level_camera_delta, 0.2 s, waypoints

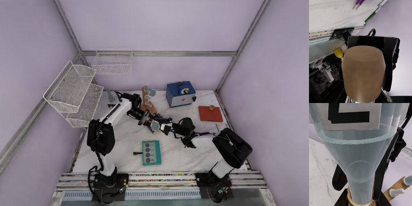R 15 678 397, -95 -6 29, 27 -62 74, 36. L 11 651 374, 87 34 -36, 50 -57 66, 28. Camera 882, 1 78 63, 100 -1 0

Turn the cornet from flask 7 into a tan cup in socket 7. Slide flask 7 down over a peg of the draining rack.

R500504504500500500488 L501495497501500500486
